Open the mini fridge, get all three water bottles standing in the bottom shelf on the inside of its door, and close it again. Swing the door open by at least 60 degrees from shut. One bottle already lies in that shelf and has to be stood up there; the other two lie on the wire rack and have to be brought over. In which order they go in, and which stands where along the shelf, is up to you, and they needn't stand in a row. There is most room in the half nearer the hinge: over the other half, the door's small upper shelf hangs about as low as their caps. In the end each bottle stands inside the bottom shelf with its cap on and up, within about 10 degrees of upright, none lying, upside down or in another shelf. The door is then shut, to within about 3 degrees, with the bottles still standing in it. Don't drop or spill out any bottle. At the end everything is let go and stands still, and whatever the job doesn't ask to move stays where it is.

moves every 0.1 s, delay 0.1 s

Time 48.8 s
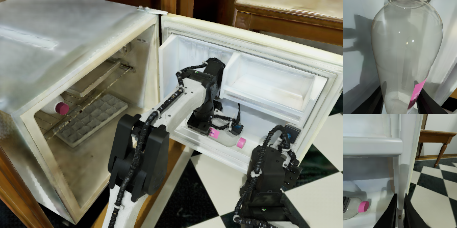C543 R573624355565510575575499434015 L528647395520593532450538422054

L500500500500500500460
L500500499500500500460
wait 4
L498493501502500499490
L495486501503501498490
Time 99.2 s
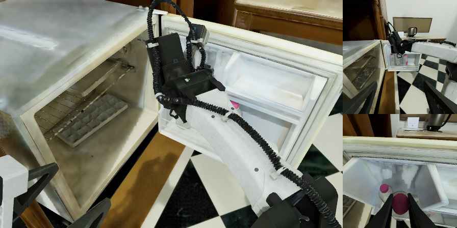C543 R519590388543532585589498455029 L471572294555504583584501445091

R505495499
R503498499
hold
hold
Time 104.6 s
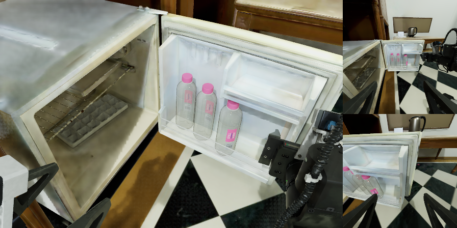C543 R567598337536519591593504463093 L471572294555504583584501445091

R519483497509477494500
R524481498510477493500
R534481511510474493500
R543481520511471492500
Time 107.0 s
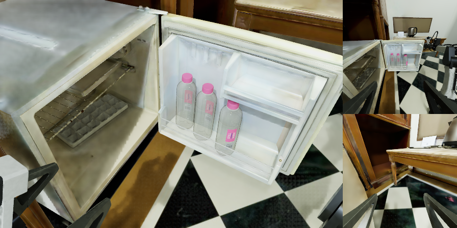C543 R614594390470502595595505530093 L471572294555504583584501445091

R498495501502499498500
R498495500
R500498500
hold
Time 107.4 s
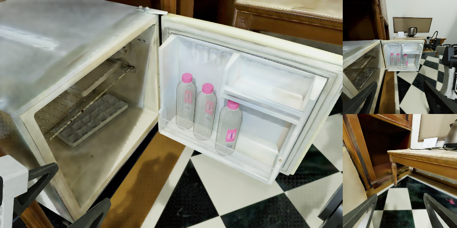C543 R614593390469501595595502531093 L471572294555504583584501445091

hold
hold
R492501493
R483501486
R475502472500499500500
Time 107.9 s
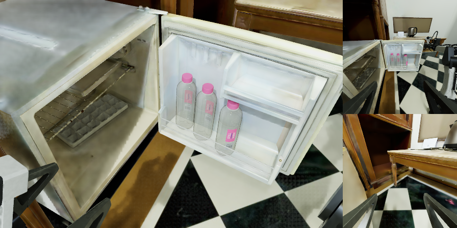C543 R614594390468501595595503531093 L471572294555504583584501445091

R470494459
R464484448503498496500
R460481441504496496500
R450484436504494496500
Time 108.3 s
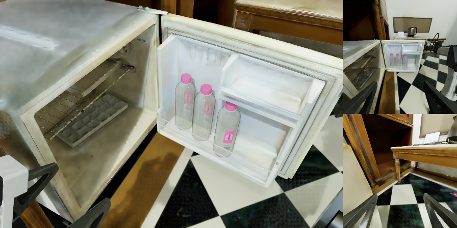C543 R604597378469503595595507531093 L471572294555504583584501445091

R445488434504492496500
R438493436503491497500
R434495439502490497500
R429498447502489498500
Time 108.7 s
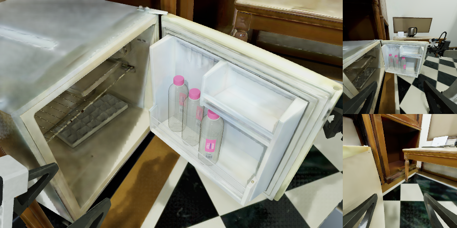C543 R588594362463501593593504537093 L471572294555504583584501445091

R427502453500488499500
R423508463498486501500
R417511472496485503500
R417514482496484503500
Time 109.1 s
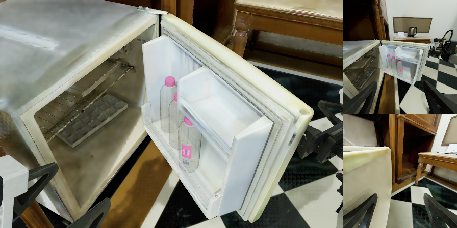C543 R564590349451499587587497549093 L471572294555504583584501445091

R422514490495485503500
R434514500494494504500
R442516506493502504500
R450516509493509504500
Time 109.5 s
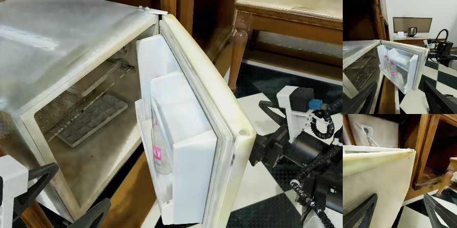C543 R534590345431498572572495569093 L471572294555504583584501445091

R455514511493512503500
R461515514493515503500
R465516516493516502500
R467516519493517502500
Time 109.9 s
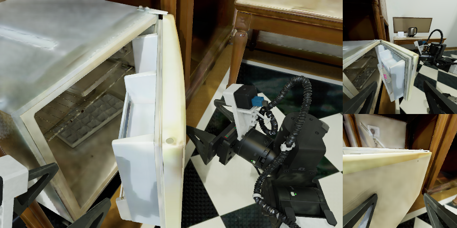C543 R512590346428497569569497572093 L471572294555504583584501445091

R468515521494516501500
R471514526495516500500
R473505526498515500500
R477493524503514501500
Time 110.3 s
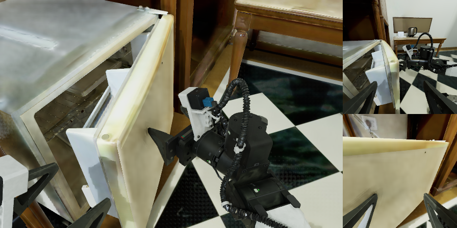C543 R495597350430505571571503570093 L471572294555504583584501445091

R478483521506513503500
R481481518506511503500
R483481517506510503500
R486482516505510504500
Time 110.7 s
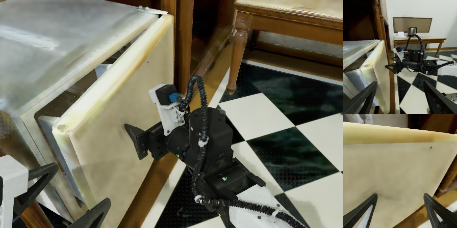C543 R483598355433507574574502567093 L471572294555504583584501445091

R488483514505509504500
R491484513505508504500
R495484512505508503500
R498483511504507503500
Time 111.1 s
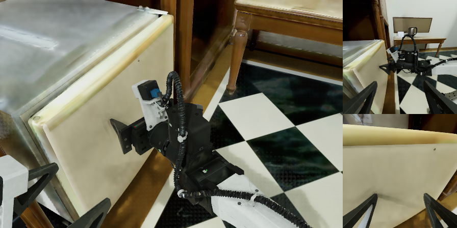C543 R476598358434506575575502566093 L471572294555504583584501445091

R500484509504507503500
R503485507504506503500
R504484507504506504500
R505484505504506503500
R507484503504506503500
R512485498504506503500
R516485492504506503500
R525485482504506503500
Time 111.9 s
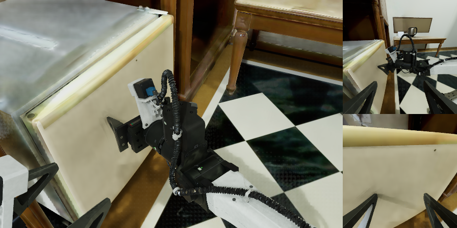C543 R474598359435506576576502565093 L471572294555504583584501445091

R533487472504506503500
R535494471502505502500
R531502476500505500500
R522510488497505499500
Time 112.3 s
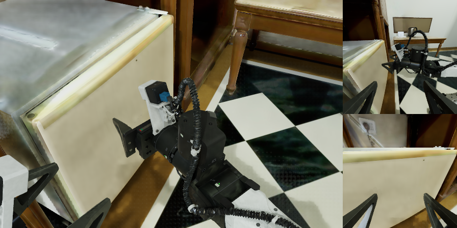C543 R480590350435498576576501565093 L471572294555504583584501445091

R515516496496505497500
R511517500496505497500
R510516501496505498500
R511514501497505498500
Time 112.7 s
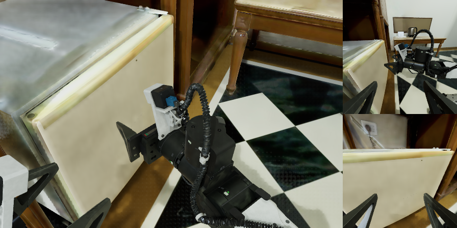C543 R482590348435498576576501565093 L471572294555504583584501445091

R511512501497505498500
R509509501498504499500
R507503501499503500500
R505501501
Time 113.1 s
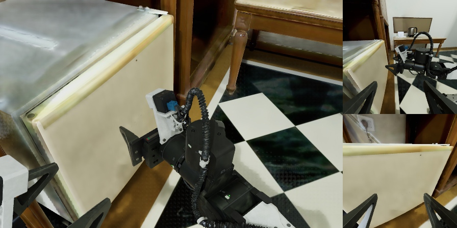C543 R484594348437501578578501563093 L471572294555504583584501445091

R503500501
hold
hold
hold
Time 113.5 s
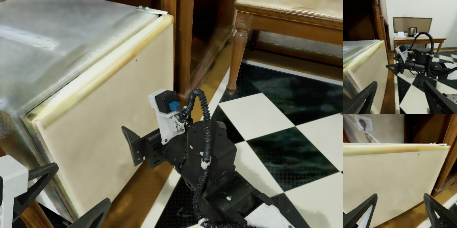C543 R484594348438501579579502562093 L471572294555504583584501445091

hold
hold
hold
hold
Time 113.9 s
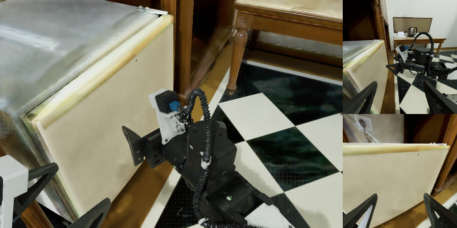C543 R485594348439501579579502561093 L471572294555504583584501445091

hold
hold
hold
hold
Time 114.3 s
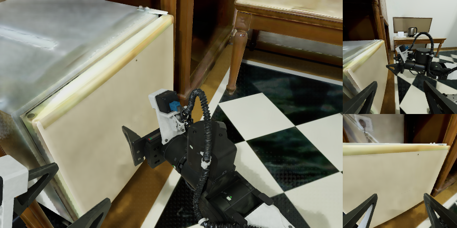C543 R485594348439501579579502561093 L471572294555504583584501445091

hold
hold
hold
hold
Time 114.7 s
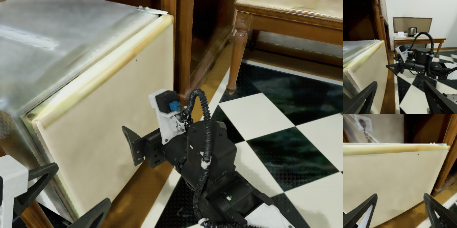C543 R485594348439501579579502561093 L471572294555504583584501445091

done
